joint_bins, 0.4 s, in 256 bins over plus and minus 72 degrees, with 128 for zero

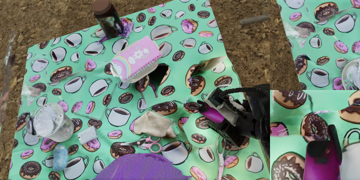R joints 27 106 30 35 -28 -20, 302 -156 14, 38 73 -57, 88 -48 -3, 54. L joints 13 77 97 -83 6 12, 278 449 310, 47 1 -88, -1 -100 -1, 93. Camera -1 -204 724, 45 35 -82, 17 -94 -30

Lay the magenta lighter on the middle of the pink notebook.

128 129 128 128 128 128 148 128 128 128 128 128 128 255
